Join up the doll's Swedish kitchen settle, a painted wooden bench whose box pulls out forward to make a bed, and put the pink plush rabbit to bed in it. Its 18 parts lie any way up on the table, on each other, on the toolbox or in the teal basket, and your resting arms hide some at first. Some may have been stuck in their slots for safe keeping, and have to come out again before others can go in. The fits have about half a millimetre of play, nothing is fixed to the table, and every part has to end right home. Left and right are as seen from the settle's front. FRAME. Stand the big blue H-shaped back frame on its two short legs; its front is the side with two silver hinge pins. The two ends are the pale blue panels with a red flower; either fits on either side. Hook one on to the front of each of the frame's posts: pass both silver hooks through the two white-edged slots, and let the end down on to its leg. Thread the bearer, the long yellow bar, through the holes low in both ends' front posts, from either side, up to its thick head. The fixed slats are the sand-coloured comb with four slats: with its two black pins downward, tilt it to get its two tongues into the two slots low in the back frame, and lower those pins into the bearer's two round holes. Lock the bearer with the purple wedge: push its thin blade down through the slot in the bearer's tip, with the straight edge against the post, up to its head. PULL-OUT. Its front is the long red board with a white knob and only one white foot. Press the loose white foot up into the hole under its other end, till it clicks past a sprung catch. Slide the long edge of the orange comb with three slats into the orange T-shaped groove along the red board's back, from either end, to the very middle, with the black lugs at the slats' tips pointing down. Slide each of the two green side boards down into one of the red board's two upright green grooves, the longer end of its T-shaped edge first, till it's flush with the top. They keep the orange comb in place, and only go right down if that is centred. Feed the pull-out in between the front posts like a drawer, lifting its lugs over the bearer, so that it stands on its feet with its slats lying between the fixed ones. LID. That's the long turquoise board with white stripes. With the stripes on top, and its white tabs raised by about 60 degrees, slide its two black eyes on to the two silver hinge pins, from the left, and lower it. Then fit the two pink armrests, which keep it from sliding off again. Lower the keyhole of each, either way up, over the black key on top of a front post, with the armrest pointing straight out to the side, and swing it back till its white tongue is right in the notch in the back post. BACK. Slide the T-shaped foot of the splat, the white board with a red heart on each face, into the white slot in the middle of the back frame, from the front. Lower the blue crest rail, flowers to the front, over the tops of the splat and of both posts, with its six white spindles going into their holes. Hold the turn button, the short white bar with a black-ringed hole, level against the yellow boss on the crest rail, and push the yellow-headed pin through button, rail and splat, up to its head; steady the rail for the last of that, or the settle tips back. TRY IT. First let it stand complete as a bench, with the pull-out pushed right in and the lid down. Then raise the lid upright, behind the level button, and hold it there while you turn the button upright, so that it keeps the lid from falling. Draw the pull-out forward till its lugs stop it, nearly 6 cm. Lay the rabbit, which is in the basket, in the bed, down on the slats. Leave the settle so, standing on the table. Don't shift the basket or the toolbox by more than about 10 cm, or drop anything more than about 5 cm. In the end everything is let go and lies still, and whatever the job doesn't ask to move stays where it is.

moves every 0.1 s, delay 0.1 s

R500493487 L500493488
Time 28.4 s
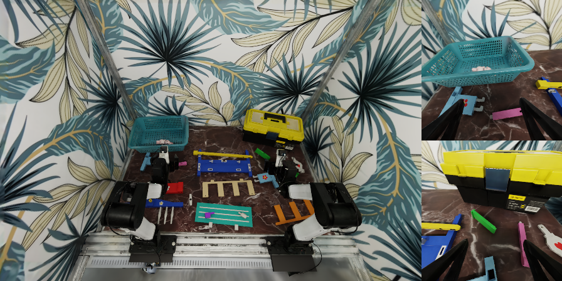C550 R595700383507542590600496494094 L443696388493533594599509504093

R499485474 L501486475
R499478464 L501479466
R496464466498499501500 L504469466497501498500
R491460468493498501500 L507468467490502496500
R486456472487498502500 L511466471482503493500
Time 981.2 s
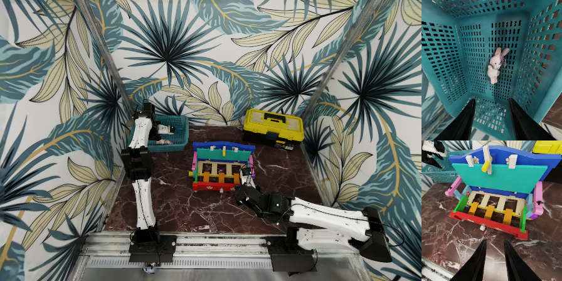C550 R537676334477566572597508524032 L424696422499594533508533406056

R512483497509484497500 L502516509499500501500
R506490498507487498500 L502512507
R503492498506489498500 L502510506
R501495498506490498500 L504507504
R502494498506491498500 L504506505
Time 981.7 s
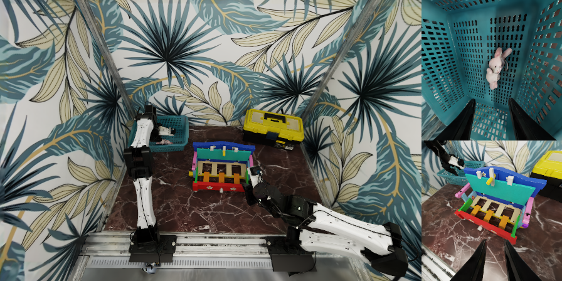C550 R543668333467559574593504537032 L424701424498595532508532405056

R501494499505492499500 L504507505
R500494500505493500500 L504507505
R499496500504493500500 L504506504
R499496499504494500500 L504506504
R498495499504494500500 L504507504499501500500
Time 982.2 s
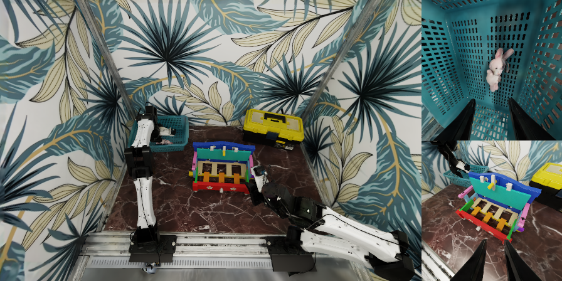C550 R546665333464555575590500543032 L424703425498595532508532406056

R497497499503494500500 L504507503
R496500500502496501500 L505507502
R495502500501496501500 L505504498
R494503500501497501500 L505502498
R494503500 L505501498
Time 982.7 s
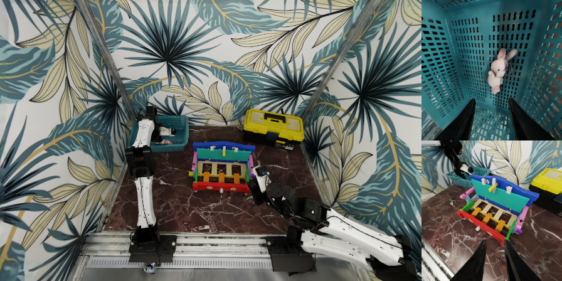C550 R547663333462553576589498546032 L424705426498595532508532406056

R494502500 L505501498
R495501500 L504501499
R496499500 L503501499
R497499500
hold
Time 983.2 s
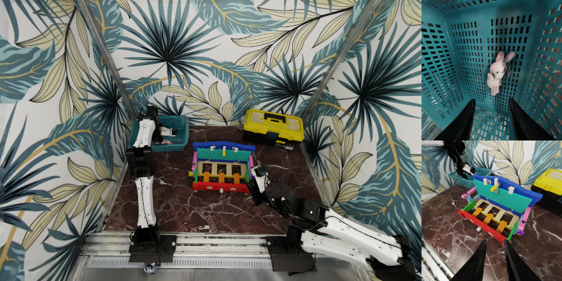C550 R546664333460552575588499548032 L425705426498595531507531405056

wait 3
L499504500
L499507501
L500510502
L500509502
L500511502
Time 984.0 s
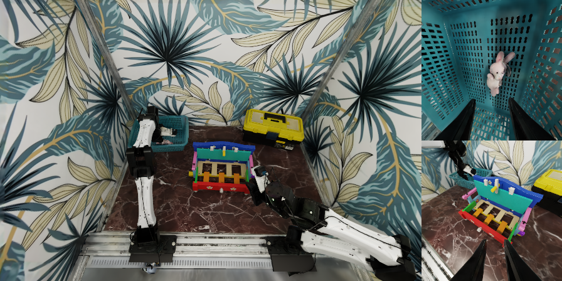C550 R546664333459552575588499548032 L425705426498595531507531405056

L500511503499499500500
L500513503
L500512504
L501509505
L501507506501500500500
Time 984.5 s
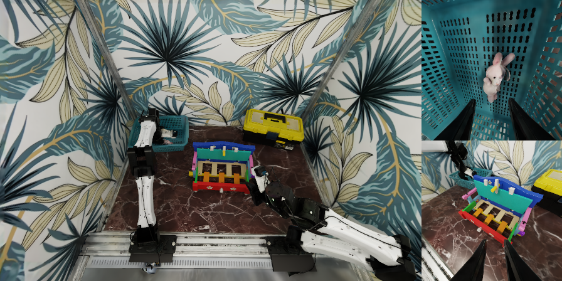C550 R546664333459552575588499548032 L425710426498596529507529404056

L501505505
L501506505
L500504506
L500505507501499500500
L501504507
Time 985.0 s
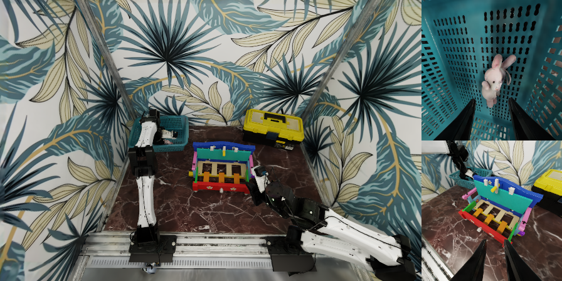C550 R546664333459552575588499548032 L425713427498596528507528404056

L501505506
L501505502
L501506502
L501508503
L501511504500499499500
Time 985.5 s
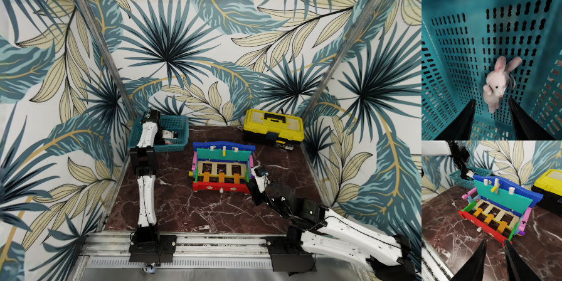C550 R546664333459552575588499548032 L425715428498596528506528404056

L501510503
L501509503
L501505504
L501504505501499500500
L501507505
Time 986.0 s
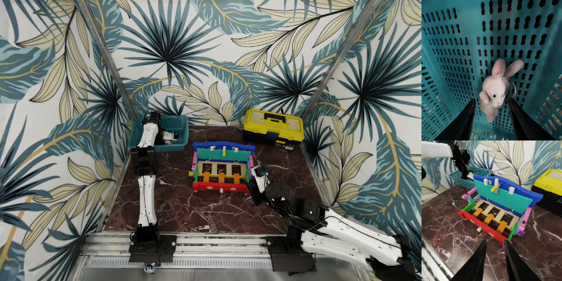C550 R546664333459552575588499548032 L425718428498596526506527404056

L501506504
L501503502
L501499502
L501499502
L501499502
L501499502
L500499502
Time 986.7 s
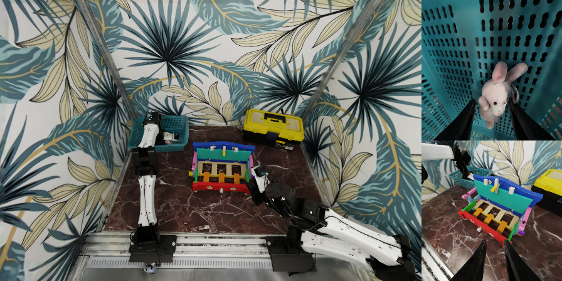C550 R546664333459552575588499548032 L426720429498597526507526404056

L500499502
hold
L500499501500500500495
L500499501500500500495
L500500501500500500492
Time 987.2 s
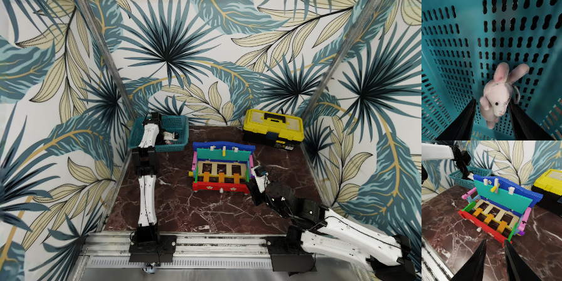C550 R546664333459552575588499548032 L426720430498596527507527404053

L500501499499500499492
L500502498499500499492
L500502498499500500492
L500501498499500500492
L500501498499500500492
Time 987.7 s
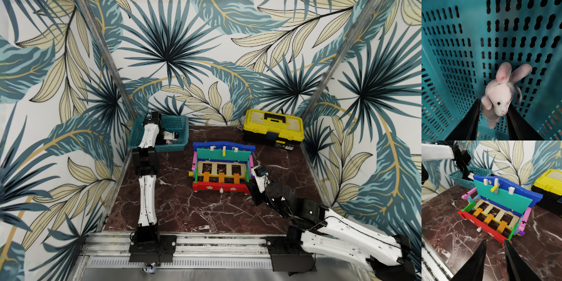C550 R546664333459552575588499548032 L426720430498596527507527404038

L500501498499500500492
L500501499500500500492
L500500499500500500492
L500500500500500500492
L500500500500500500495
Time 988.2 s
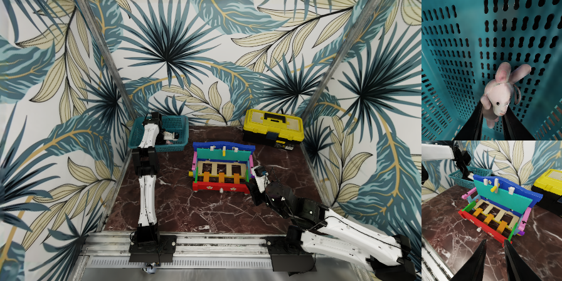C550 R546664333459552575588499548032 L426720430498596527507527404028

L500499500500500500495
L500499500500500500506
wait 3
L500495498
L501490497501500500500
L501478495
L501466492503500500500
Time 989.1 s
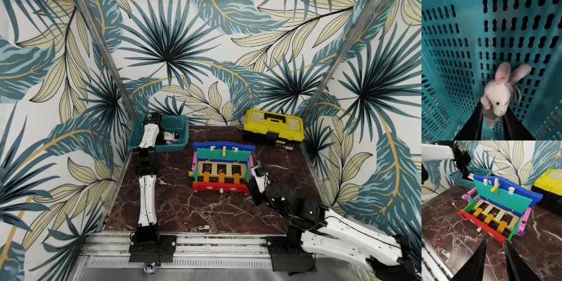C550 R546664333459552575588499548032 L426720429498596526507526404028

L499449490505500500500
L496435490507500500500
L493420492510500500500
L493417489510500500500
L501420481508500500500
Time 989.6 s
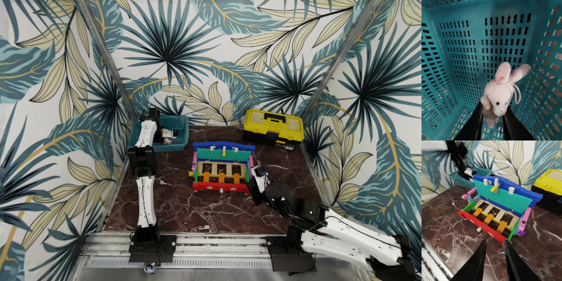C550 R546664333459552575588499548032 L426707425498596528507528404028

L508422475506500500500
L521429465505500499500
L530439457503498499500
L536454457
L535463464503498500500
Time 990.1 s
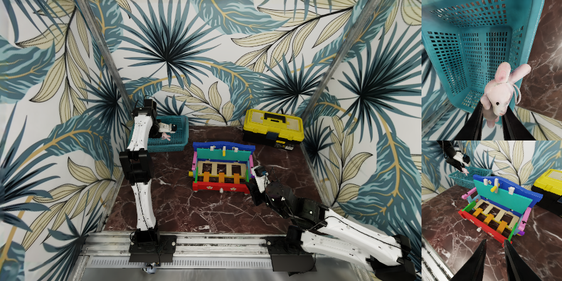C550 R546664333459552575588499548032 L431683413498595531508531405028

L528471468503497500500
L514479479503496500500
L515480480504496501500
L519481477505496501500
L525481471504497501500
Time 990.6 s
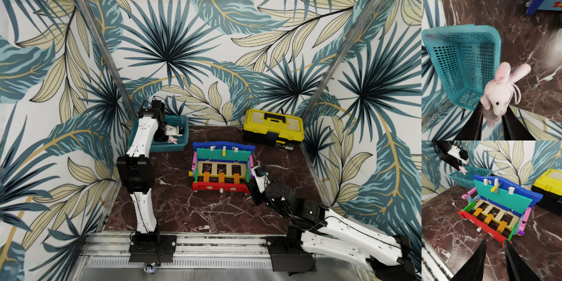C550 R546664333459552575588499548032 L442677401498596529510529405028

L529477472506497500500
L528478474507496500500
L525483473507495500500
L526487474506495500500
L527488475506495500500
